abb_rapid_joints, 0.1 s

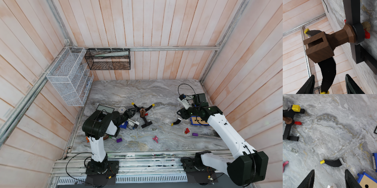R joints 9 67 57 -45 -14 -17, 295 -218 175, 50 33 -80, 51 -86 -3, 50. L joints -18 111 25 79 30 116, 364 99 92, 66 -74 -11, 22 33 -92, 52. Camera -117 59 880, 63 -1 -78, -2 -100 0
T_ROB_R: MoveAbsJ [8.9,67.4,56.8,-44.9,-14.1,-17.4], vmax, fine, tool0;
T_ROB_R: g_MoveTo 49.6;
T_ROB_L: MoveAbsJ [-17.5,110.7,24.9,79.4,30.4,116.1], vmax, fine, tool0;
T_ROB_L: g_MoveTo 51.7;

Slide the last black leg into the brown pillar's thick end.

T_ROB_R: MoveAbsJ [11.6,70.1,58.4,-47.6,-9.5,-7.4], vmax, fine, tool0;
T_ROB_R: g_MoveTo 50.4;
T_ROB_L: MoveAbsJ [-14.6,103.7,20.6,76.6,34.0,115.1], vmax, fine, tool0;
T_ROB_L: g_MoveTo 52.0;
